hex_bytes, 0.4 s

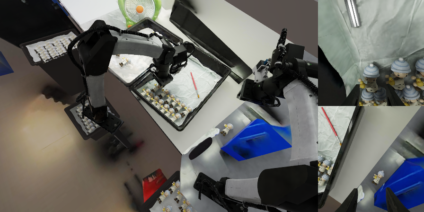R 330 504 280, 1 96 29, 96 7 -27, 42. L 11 651 445, -6 100 7, 55 9 -83, 40. Camera 715, 0 90 43, 100 0 0

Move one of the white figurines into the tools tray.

662B074DA72689B9688D57FB80580A8017FE7FB912
